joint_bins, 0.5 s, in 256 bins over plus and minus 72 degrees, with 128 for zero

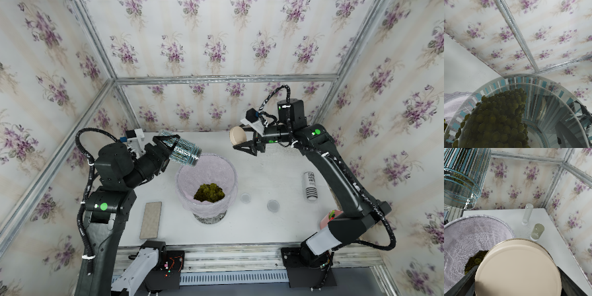R joints 26 91 109 -49 -43 -31, 307 -18 420, 26 89 -37, 96 -22 16, 75. L joints -6 51 78 -38 26 -63, 250 199 446, 83 -53 -18, -7 -41 91, 76. Camera -127 53 878, 64 -2 -77, -2 -100 0

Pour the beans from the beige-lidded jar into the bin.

128 128 129 130 127 128 160 102 136 145 116 97 158 161
